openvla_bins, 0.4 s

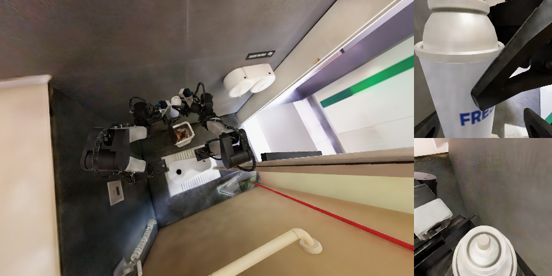R -171 -194 641, -96 -27 6, 27 -87 40, 53. L -188 -162 688, 79 -41 45, 52 85 -13, 94. Camera 1435, 16 -25 -95

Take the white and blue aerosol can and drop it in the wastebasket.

128 128 127 129 127 127 33 128 128 128 128 128 127 255
